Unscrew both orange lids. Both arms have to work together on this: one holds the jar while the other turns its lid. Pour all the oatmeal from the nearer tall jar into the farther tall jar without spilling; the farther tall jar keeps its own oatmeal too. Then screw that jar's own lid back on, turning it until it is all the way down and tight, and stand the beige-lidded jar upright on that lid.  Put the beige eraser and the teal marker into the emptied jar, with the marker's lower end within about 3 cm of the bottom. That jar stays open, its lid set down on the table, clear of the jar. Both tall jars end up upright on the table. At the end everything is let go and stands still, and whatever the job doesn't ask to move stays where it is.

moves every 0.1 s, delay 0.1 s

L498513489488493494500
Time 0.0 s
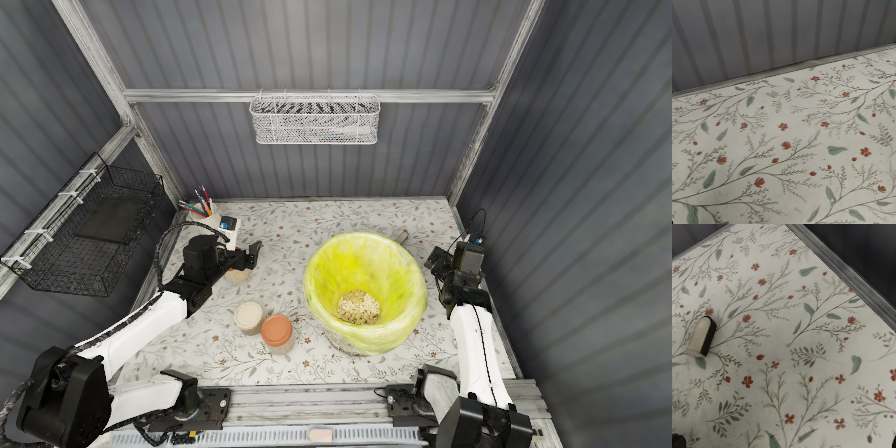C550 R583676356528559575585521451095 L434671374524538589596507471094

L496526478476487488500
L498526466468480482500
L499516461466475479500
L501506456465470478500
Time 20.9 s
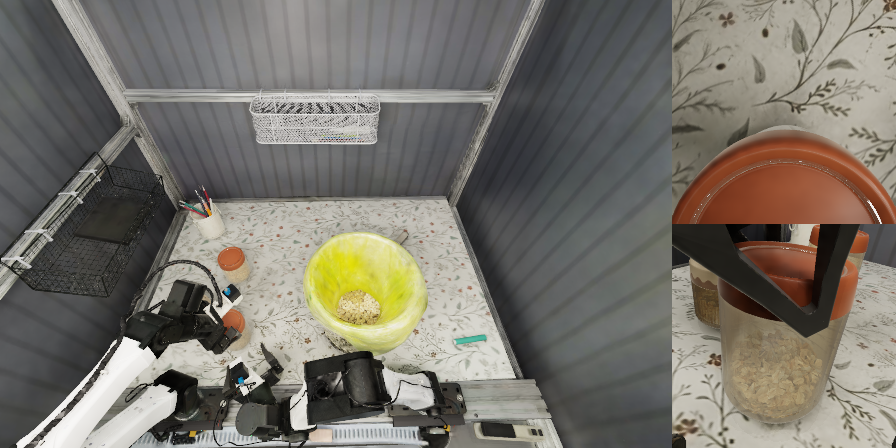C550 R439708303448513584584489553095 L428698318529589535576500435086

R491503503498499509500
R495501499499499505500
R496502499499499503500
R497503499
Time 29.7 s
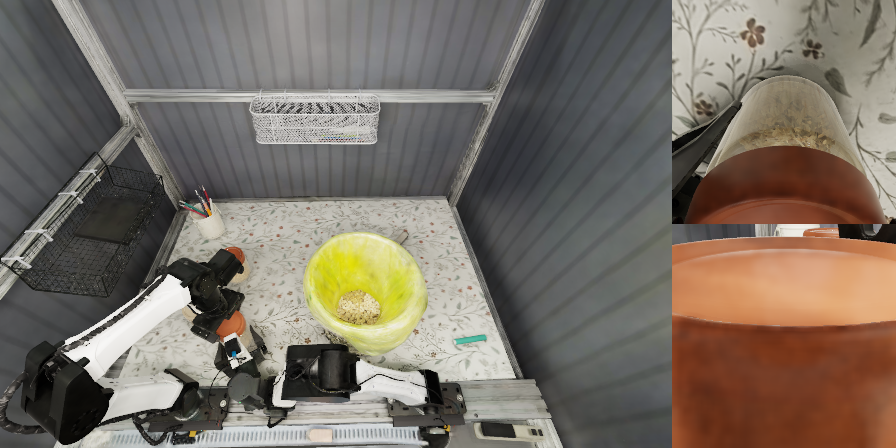C550 R427712319453505588588500547084 L427694319500600499540501592085

L512485528500504500490
L514490533499507501490
L518493538499515502490
L522496541499523502490
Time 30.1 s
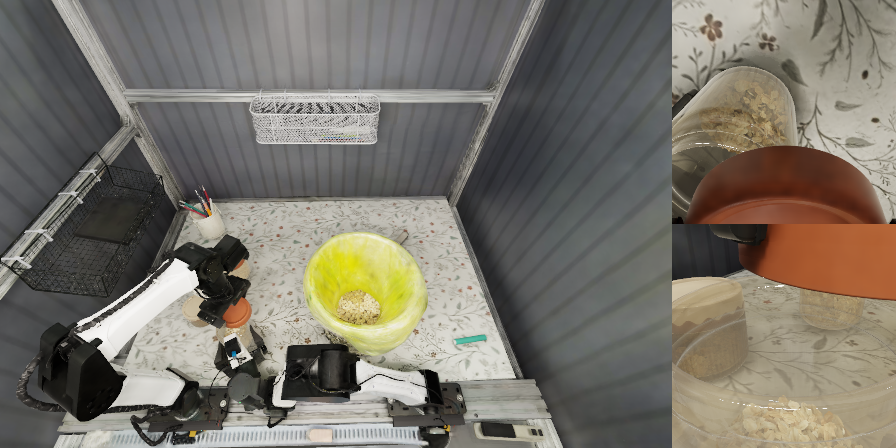C550 R427712319453505588588500547084 L431690328501600500542500591085

L530499548500531501490
L536502554500538501490
R503493501500501501490 L541506557501539501490
R506485502500502502490 L543509558503539500490
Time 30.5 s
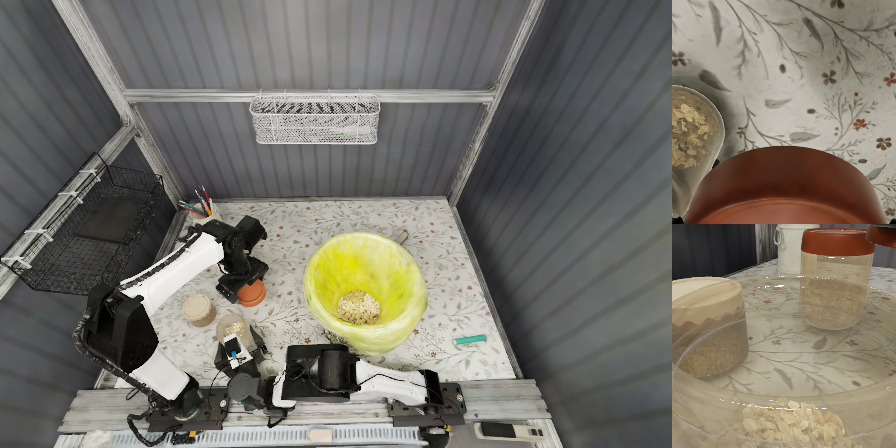C550 R427712319453505588588500547084 L441691344501600499563500578085

R516485503500505502490 L536518548504532500490
R526485504500508502490 L529526539504525500490
R538485506500513503490 L517539521502517501490
R548486508500517504490 L511547511501512501490
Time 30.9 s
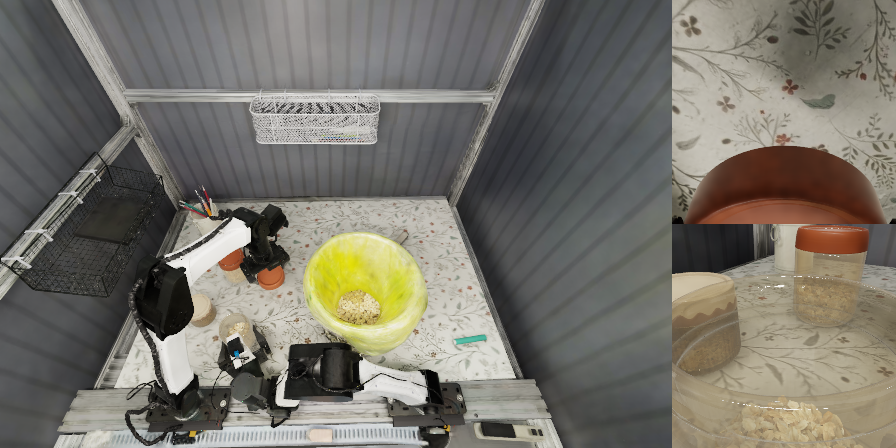C550 R431712319454507588589498546084 L451698359502600501581498558085

R555487508501519504490 L506548502500508501490
R558487508501520505490 L503546498499506502490
R557487507501520504490 L505536500499505502490
R557488507501520504490 L505528502500504501490
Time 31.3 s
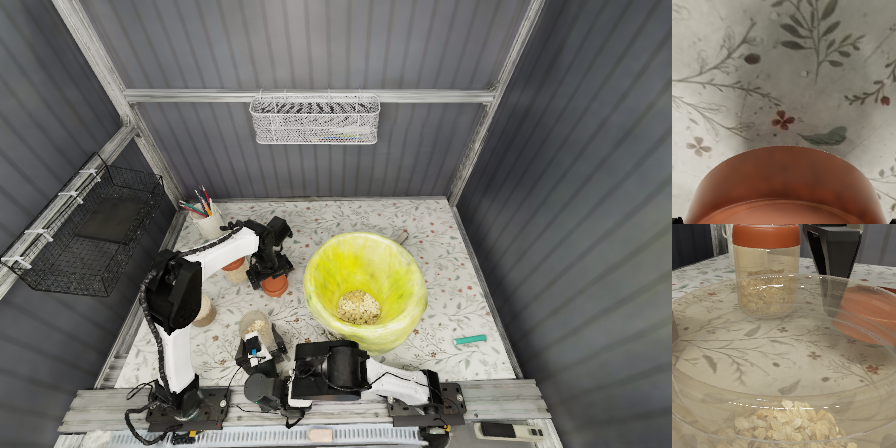C550 R445712321465508593594497535084 L451712359501600500584499554085

R549487506502517504490 L505523501500504501490
R542487504502515505490 L503523497499504502490
R529490503502512505490 L502518496498504502490
R520493502501509505490 L502514496498504502490
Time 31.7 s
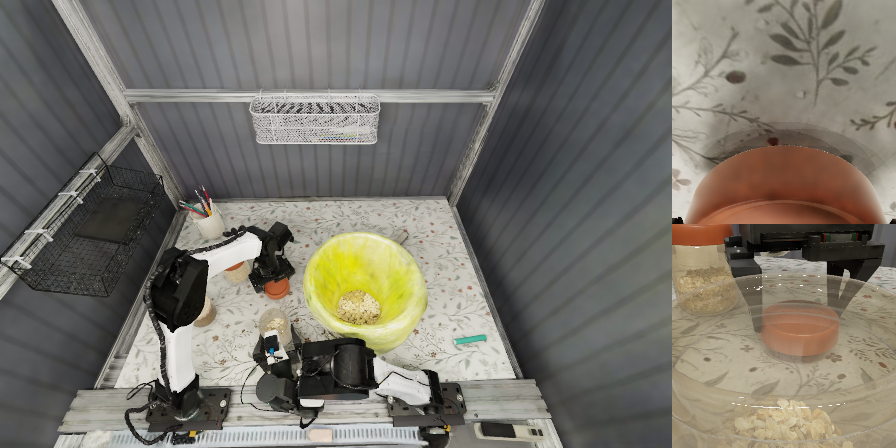C550 R458712322477507597597496524084 L452717360502600501585498553085

R512496501501507505490 L502509496498504502490
R510500501501506503490 L502507496498504502490
R510499501502505502490 L502507495498503503490
R509499501502505502490 L501507495497503503490
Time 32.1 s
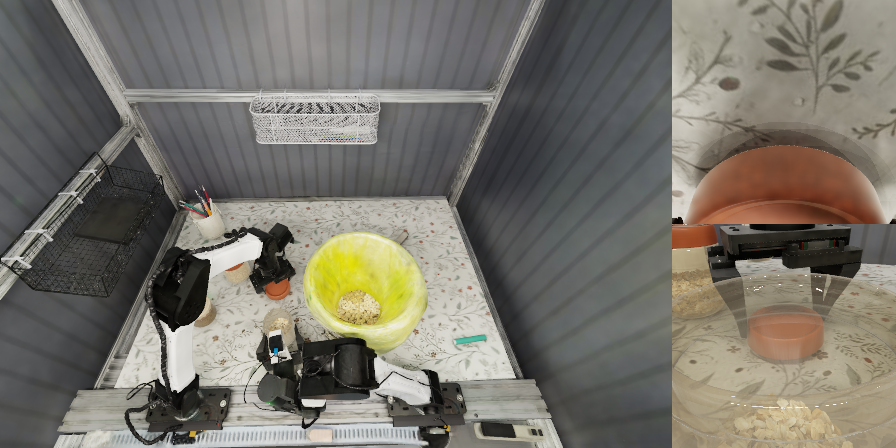C550 R460712322479507598598498521084 L452719360502600501585498553085

R509499501502505502490 L501506495498503502490
R508499501501505501490 L499504497498502502490
R508498501501504500490 L499500499
R508498501501504500490 L499499499
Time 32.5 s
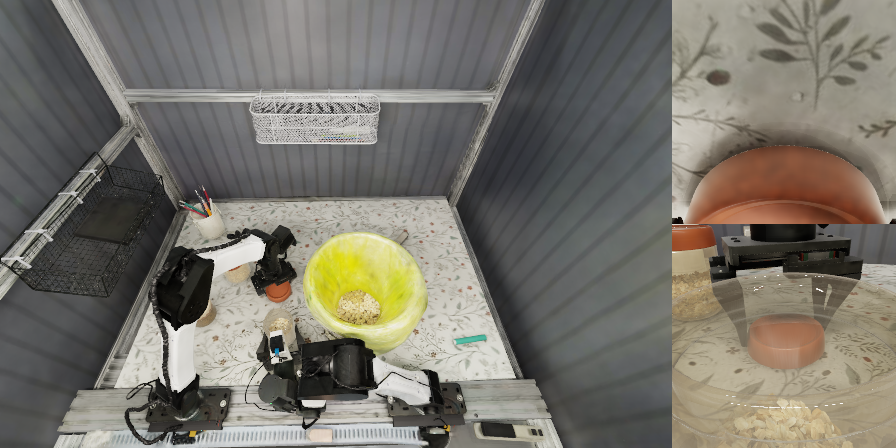C550 R460712322480506598598500520084 L452720359501600499586500551085

R507498501501504500490
R506498501501503500490 L499498501
R504499500 L499498502
R502499500 L500498503
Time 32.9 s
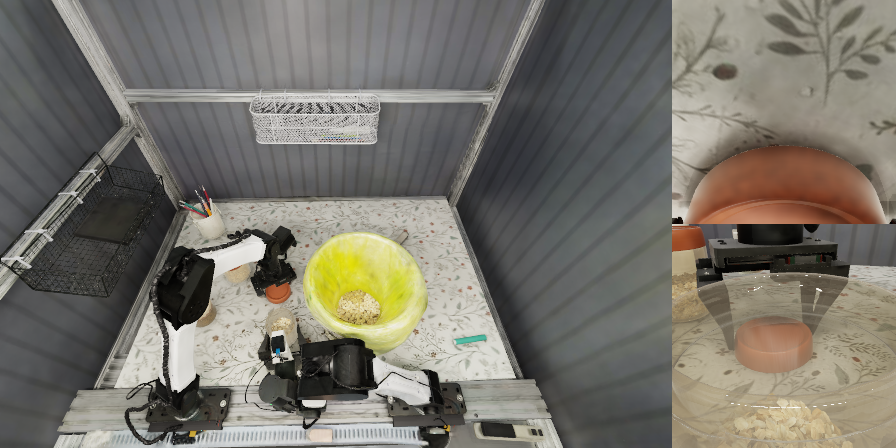C550 R462712323483506598598499517084 L452721358500600498586501550085

L500498503
L500498502
hold
hold
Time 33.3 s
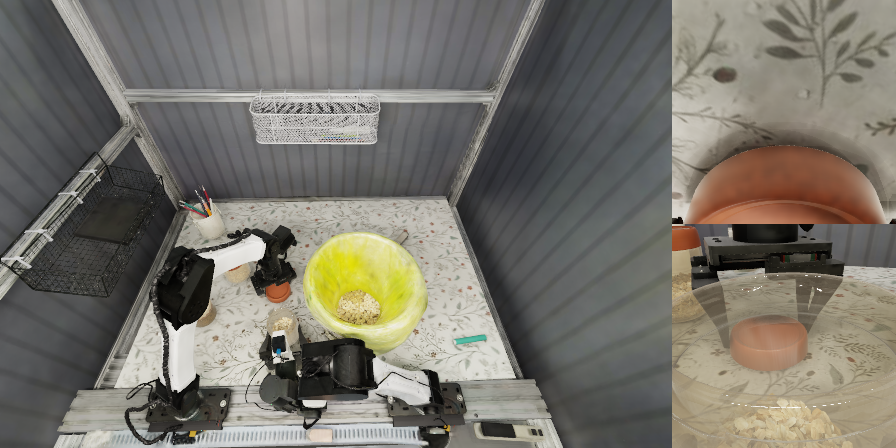C550 R462712323484505599599498516084 L452720359500600498586501550085

hold
hold
hold
hold
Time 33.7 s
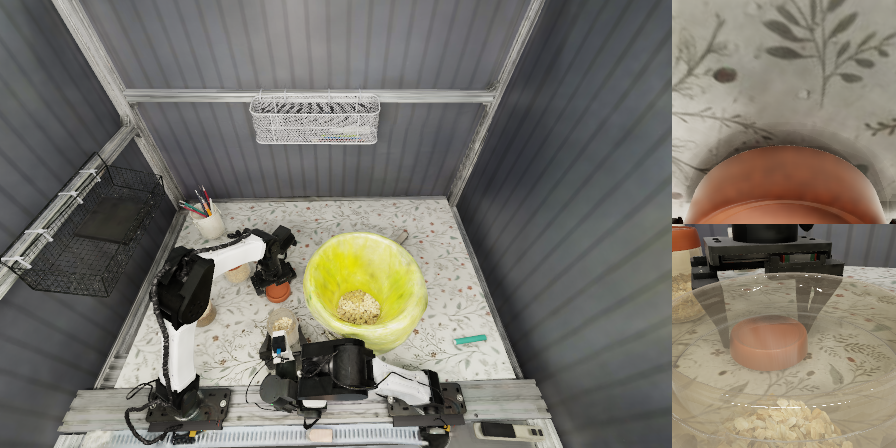C550 R462712323484505599599498516084 L452720359500600498586501550085

hold
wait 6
R499499500500500501514 L501500500500500500514
R499499500500500501511 L501500500500500500510
R499499500500500501509 L500500501500500500508
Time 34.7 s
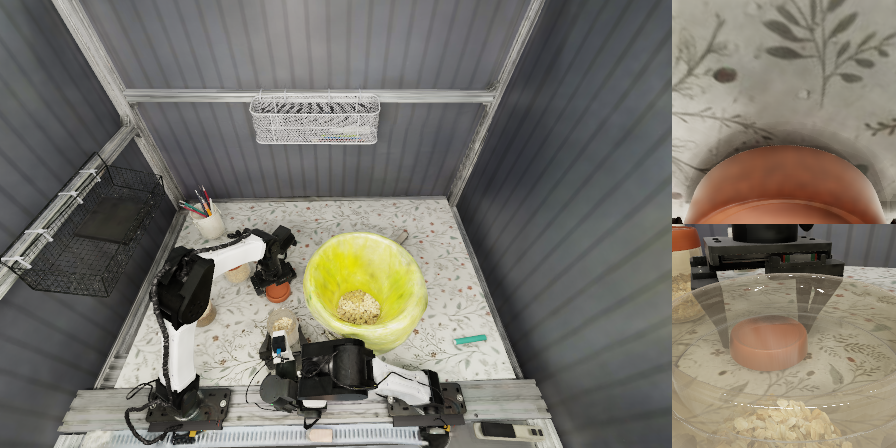C550 R462712323484505599599498516089 L452720359500600498586501550090

hold
R498499500
R499499500
R498494496499498502500 L498490496498501501500
R497490492499497503500 L495481491496502502500
R499490484498493502500 L494467491496509503500
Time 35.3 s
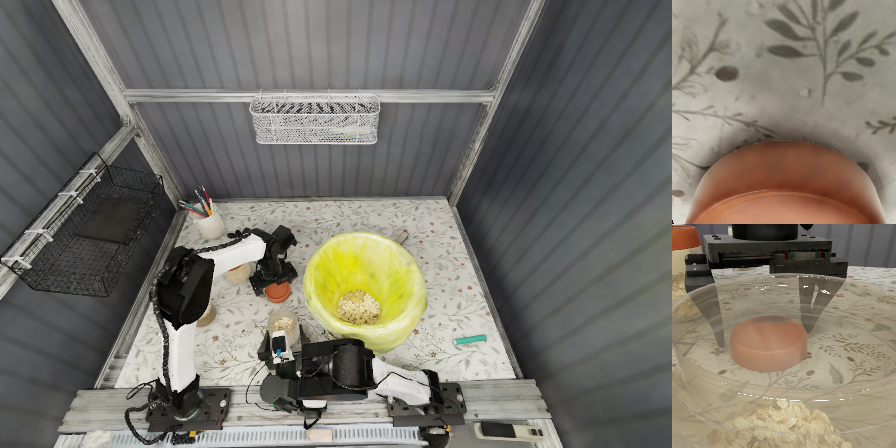C550 R462712322483505598599498517093 L452720358499600498586502550094

R501489478498489503500 L493457492496515503500
R505488472497486503500 L490451495496523503500
R508488469496485504500 L487450497495528504500
R508488469496485503500 L477453495493524505500
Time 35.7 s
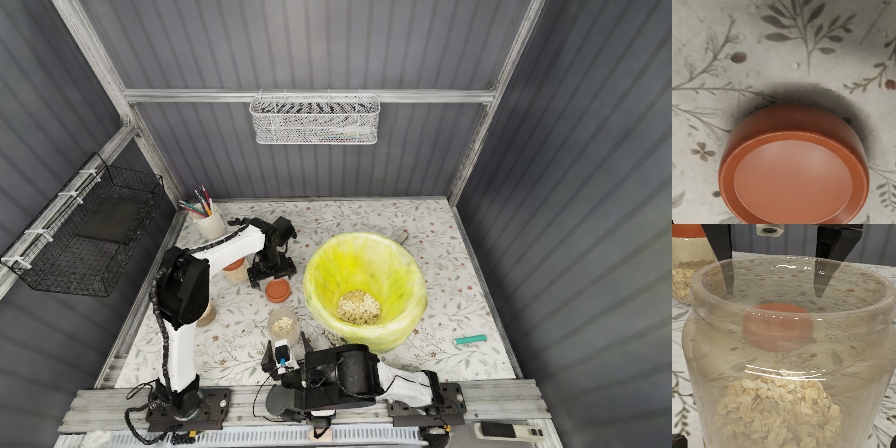C550 R465713315474507596596494527093 L452709359496600495593505538094

R507489471496486503500 L467456493491518505500
R493492476497489502500 L452461494491514504500
R481494479498491501500 L443462497492512502500
R463493479498491502500 L438464502497520497500
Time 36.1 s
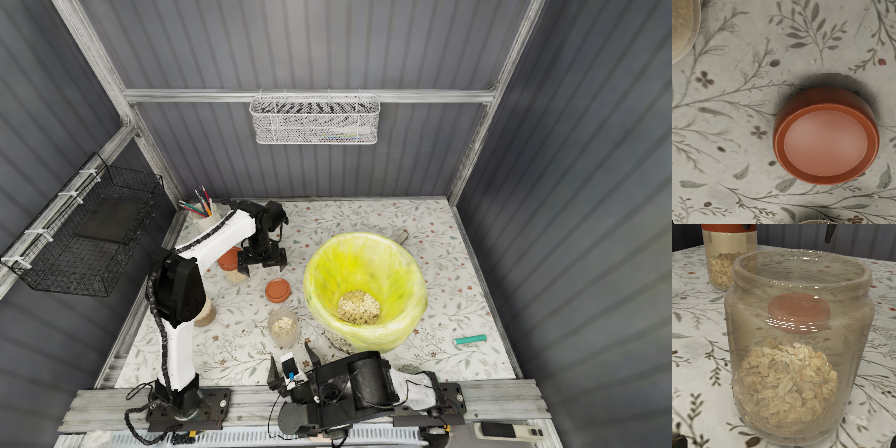C550 R467711306461510592592494539093 L444697361493599491597509521094

R451491477498490502500 L438463507502529493500
R445494481499489501500 L445466507506532492500
R445500487500489497500 L454470507508532492500
R449503499500490496500 L469477506507526493500
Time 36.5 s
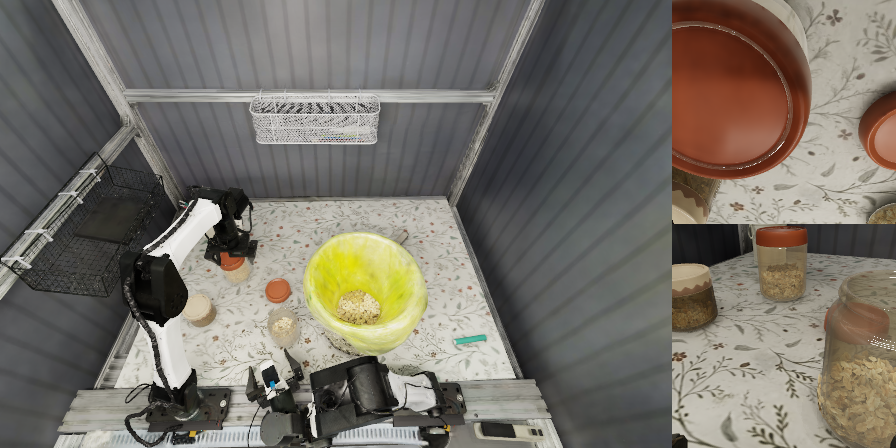C550 R452708300453509588588501547093 L423688364495600492600505502094

R451501507500491497500 L479483506505521495500
R463500516500494498500 L490489505504514496500
R474501519500496498500 L498490503504509496500
R486502512500497497500 L502493501503505497500
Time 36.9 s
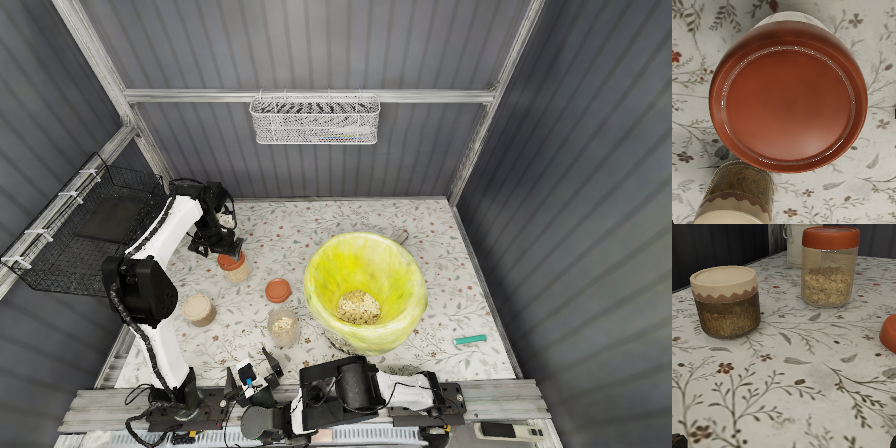C550 R439708302448509585585501552093 L415685366496600496599503484094

R490501505500497498500 L503493500502502497500
R493500500500497498500 L503493500502501497500
R494499500 L503493500502501497500
R495499500 L502493500502500497500
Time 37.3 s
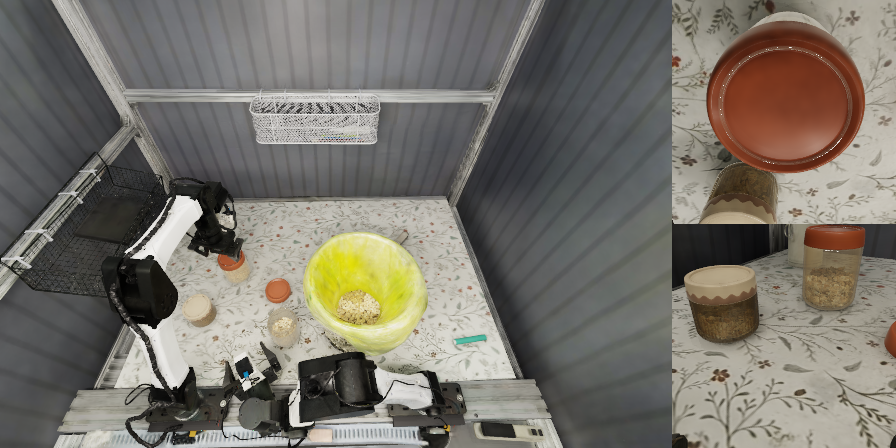C550 R437709305448510585585500553093 L415685366497600496598502481094

R495499500 L501494500502500498500
R496499500 L500494500
R497498500 L500496500
R498499500
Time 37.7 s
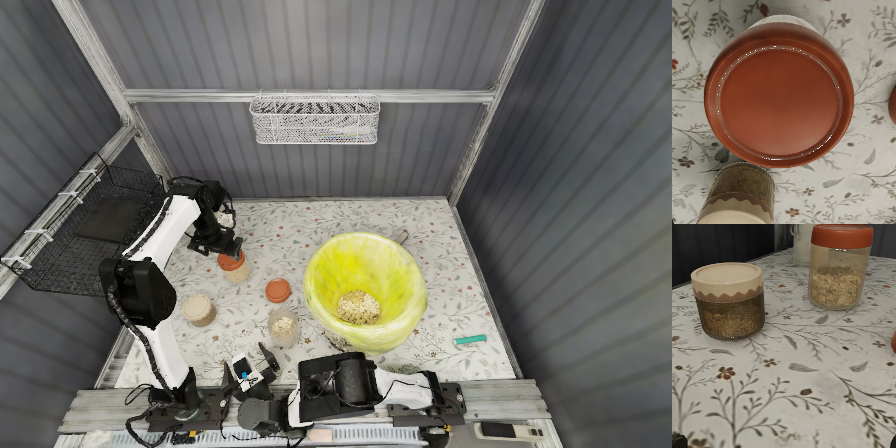C550 R436709304446510584584499554093 L416683366499600498598501481094

hold
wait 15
L499510504502500500500
L499518508503500499500
L498527507
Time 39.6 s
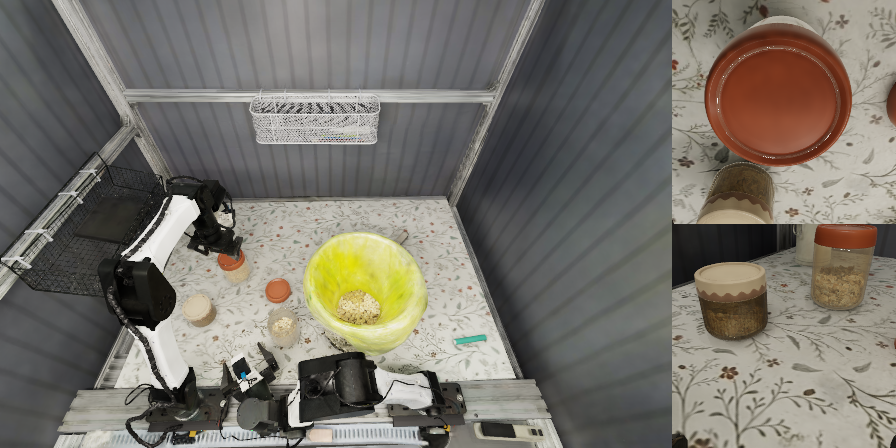C550 R436709304446510583584499555093 L416684366499600498598501481094

L498529506503500500500
L499528508502500500500
L500524509502501500500
L501517516
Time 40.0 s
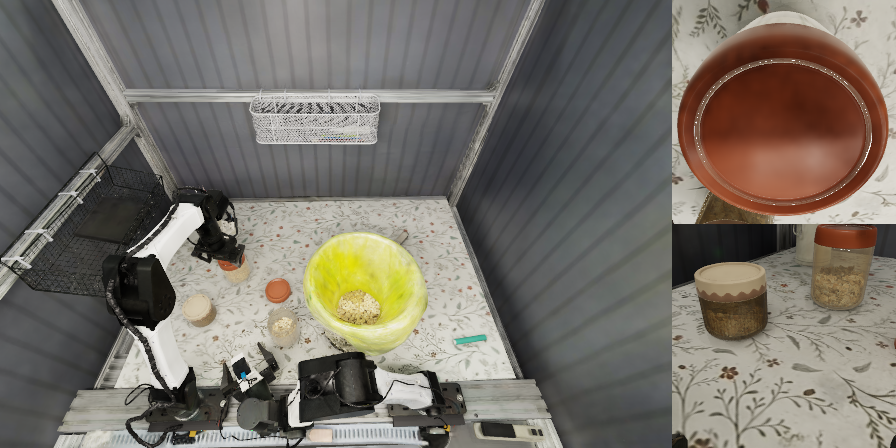C550 R436709304446510583584499555093 L415693365499600496598500481094

L502517519
L503517522
L503514526
L503510520
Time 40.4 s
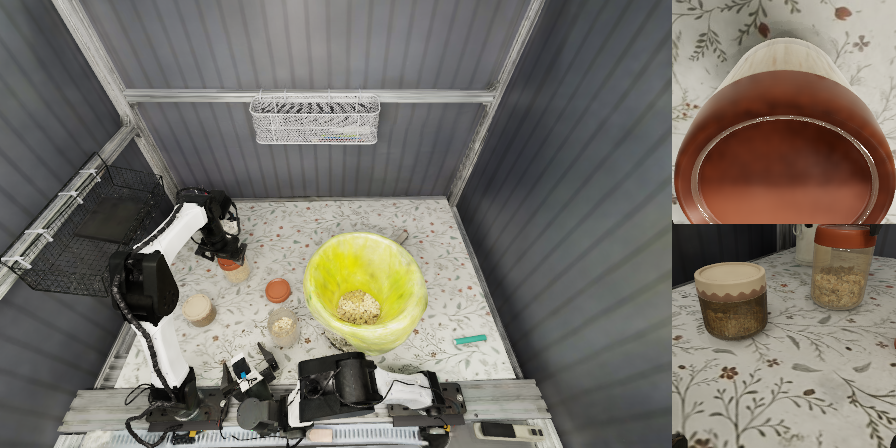C550 R436709304446510583584499555093 L415696370499600498598501481094

L502506513
L501505505
L501505504
L501506504
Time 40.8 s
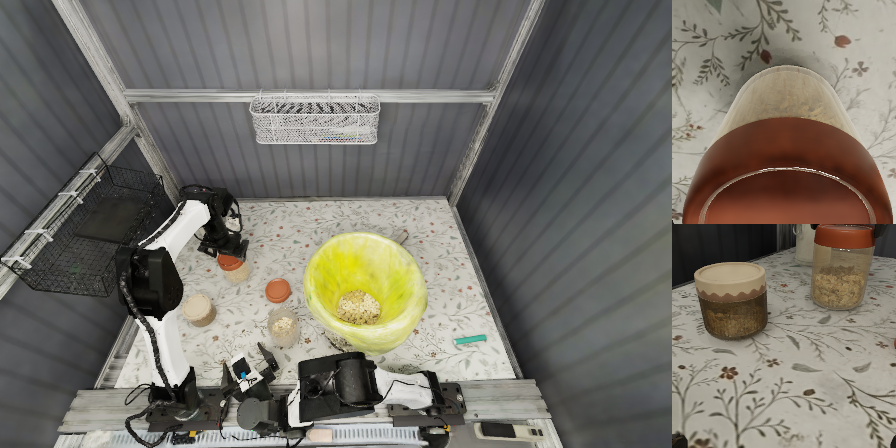C550 R436709304446510583584499555093 L416696373499600499598501481094

L501506504
L501505504
L501504503
L501502503
L501500502
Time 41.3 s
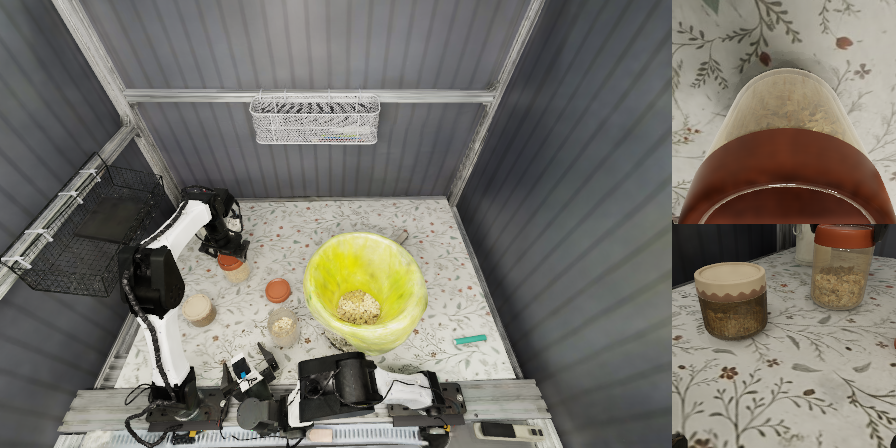C550 R436709304446510583584499555093 L416698373499600498598501481094

hold
hold
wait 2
L501500503
L502500507
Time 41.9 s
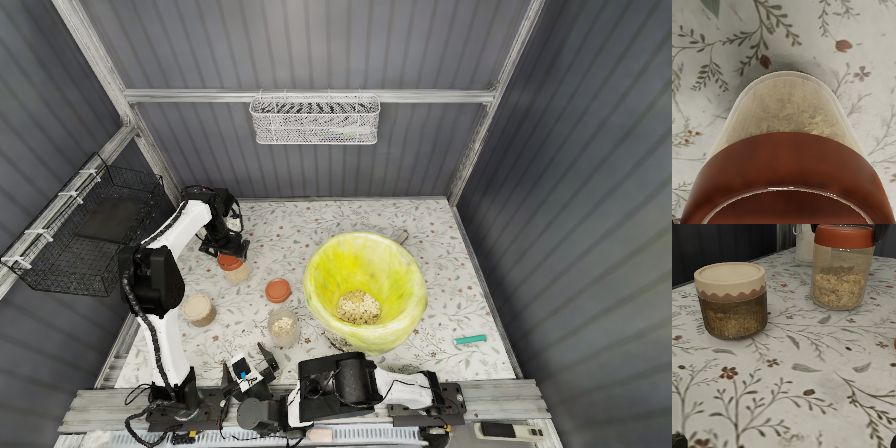C550 R436709304446510583584499555093 L416698374499600498598501481094

L502501506
L501501502
L500501497
L500500497
